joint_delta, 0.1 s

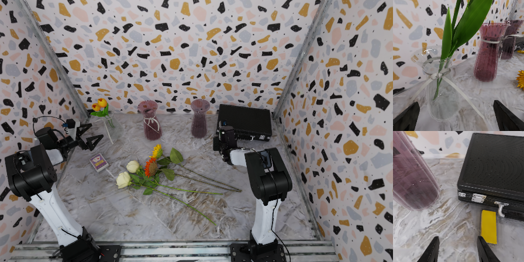R joints 15 112 60 16 7 7, 501 -205 84, 81 7 -58, 6 -100 -2, 47. L joints 29 124 72 32 72 19, 501 406 143, 73 -68 -9, -68 -73 0, 97. Camera -132 -60 888, 65 -2 -76, -1 -100 2

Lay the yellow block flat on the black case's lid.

R472485536372510534499 L500500500500500500501
